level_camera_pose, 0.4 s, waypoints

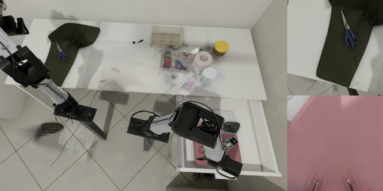R 362 908 102, 41 87 29, 56 1 -83, 69. L -546 558 541, -7 90 43, 98 0 18, 95. Camera 877, 0 91 41, 100 0 0
R590727276541587529556501417069 L364640385493590543598500518095

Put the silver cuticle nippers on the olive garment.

R590728276540587529555502417000 L364639385493590543598499518095
